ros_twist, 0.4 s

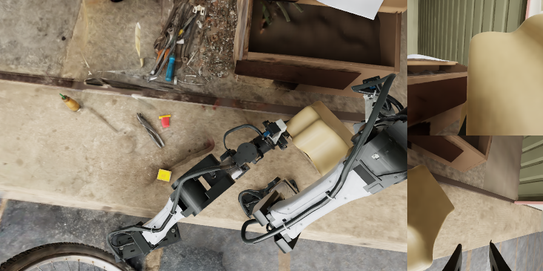R 72 -424 397, 24 -67 -70, -22 -74 63, 30. L 190 -333 199, 22 -91 36, -98 -21 7, 4. Camera 16 20 972, 27 -9 -96, -31 -95 0

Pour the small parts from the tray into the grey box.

right_twist: {linear: {x: 0.000, y: 0.000, z: 0.000}, angular: {x: 0.00, y: 0.00, z: 0.00}}
right_gripper: {position: 0.030}
left_twist: {linear: {x: 0.022, y: 0.007, z: 0.061}, angular: {x: 0.25, y: 0.09, z: 0.08}}
left_gripper: {position: 0.000}
